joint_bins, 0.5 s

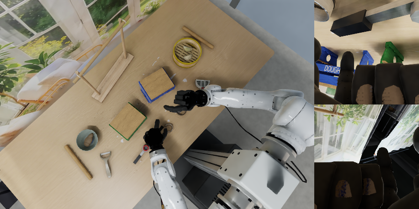R joints -99 -53 60 -101 -90 -3 -59, 351 -35 245, 31 85 -42, -40 -29 -87, 36, tips -11 -130 179, -4 -186 184, 3 -140 115, 13 -136 104, 23 -130 90. L joints 114 -68 -69 -108 70 -4 -4, 324 36 66, -8 -74 -67, 100 -3 -9, 31, tips -30 131 183, -29 184 186, -9 137 114, 2 136 103, 13 133 91. Camera 287 129 1130, 12 -16 -98, -75 -66 1

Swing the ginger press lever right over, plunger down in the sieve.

128 128 128 128 128 128 128 104 128 128 128 128 128 128 128 128 128 128 128 128 128 128 128 121 120 136 153 136 127 143 0 135 135 125 135 120 125 128 128 128 128 128 128 128 128 128
